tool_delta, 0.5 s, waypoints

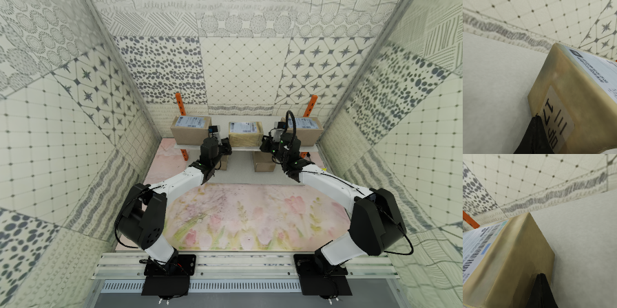R 155 508 520, -36 22 91, 88 41 25, 0. L -22 526 522, 36 19 91, 88 -40 -27, 0. Camera 783, 0 77 63, 100 0 0

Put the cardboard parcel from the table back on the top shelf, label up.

R496510499498499499500 L511496498499503502501
